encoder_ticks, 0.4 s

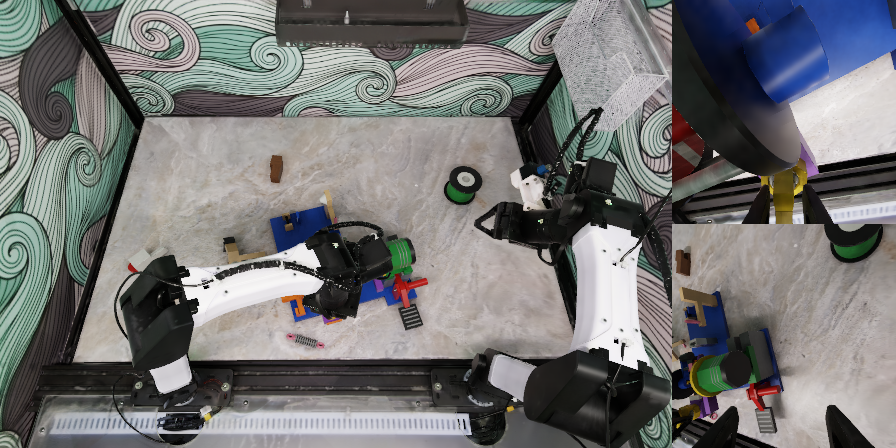R joints -19 73 69 -69 -32 -9, 269 -307 221, 42 41 -81, 0 -89 -45, 58. L joints -64 104 82 -67 0 -52, 141 0 108, 1 0 -100, -22 -97 0, 23. Camera -90 0 890, 48 -1 -88, 0 -100 1
1828,2879,2834,1264,1689,1950,58,1321,3235,2980,1280,2052,1456,23

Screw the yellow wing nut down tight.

1828,2879,2834,1264,1689,1950,58,1321,3232,3019,1212,2052,1458,25
